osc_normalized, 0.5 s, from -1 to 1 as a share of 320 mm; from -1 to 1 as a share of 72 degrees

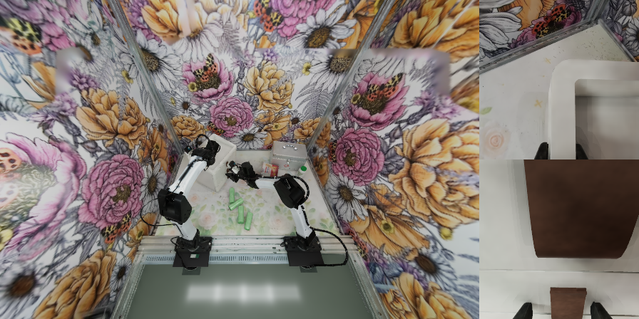R 425 125 110, 45 82 -36, 87 -49 -1, 46. L 388 309 262, 43 59 -68, 86 -50 11, 17. Camera -128 55 901, 65 -1 -76, -1 -100 1

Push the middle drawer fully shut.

[0.000, 0.000, 0.001, 0.000, 0.000, 0.000, 0.00, 0.000, -0.003, 0.003, 0.003, 0.001, -0.005, 0.93]
